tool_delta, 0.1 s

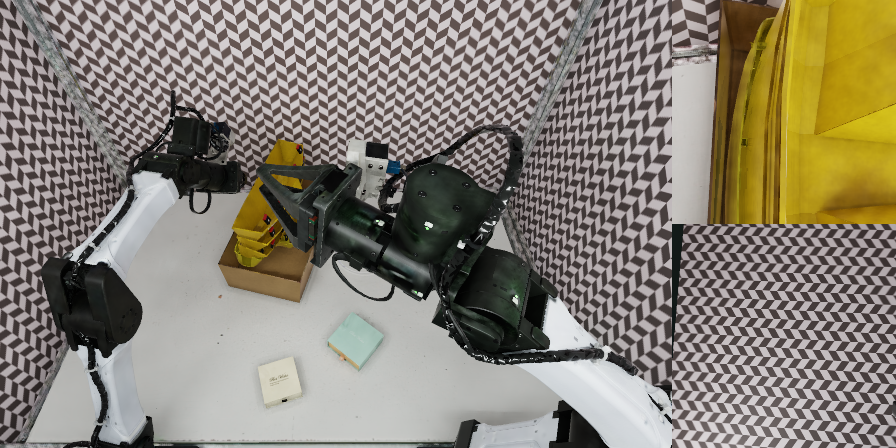R -70 285 297, -84 -9 54, -8 100 4, 24. L -226 620 652, 31 71 64, 95 -22 -22, 21. Camera 870, 0 77 64, 100 0 0

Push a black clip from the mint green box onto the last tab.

R500500500500500500499 L490499494499496501501
